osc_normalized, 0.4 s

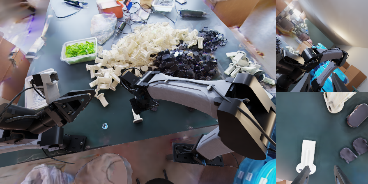R 180 -53 62, 8 8 -99, 48 -88 -3, 45. L 100 85 335, 41 -85 32, -74 -10 67, 39. Camera -44 -80 628, 48 8 -87, 8 -100 -5

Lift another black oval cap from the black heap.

[0.123, -0.168, 0.028, 0.106, -0.166, 0.292, 0.01, 0.000, 0.000, 0.000, 0.000, 0.000, 0.000, 0.15]
